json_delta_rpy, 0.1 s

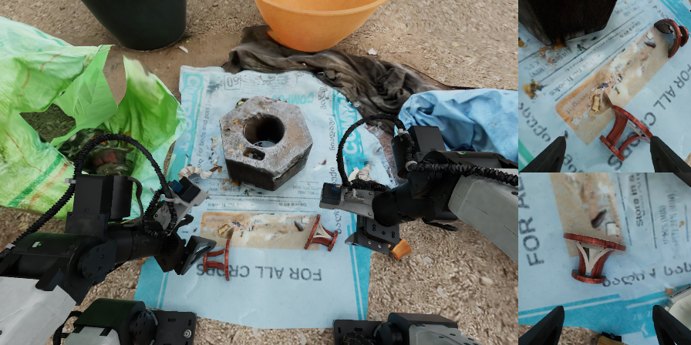R 211 -175 73, 5 33 -94, 98 -20 -2, 82. L 174 133 92, 33 -56 -76, -67 -71 22, 77. Camera 53 -2 571, 47 4 -88, 4 -100 -2

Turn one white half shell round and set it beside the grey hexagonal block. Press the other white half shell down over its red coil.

{"right": {"position": {"x": 7.9, "y": -3.6, "z": 0.1}, "rotation": {"roll": -5.9, "pitch": 0.6, "yaw": 2.7}}, "left": {"position": {"x": 8.7, "y": 1.9, "z": 3.5}, "rotation": {"roll": 1.1, "pitch": 2.4, "yaw": 6.9}, "grip": 0.83}}
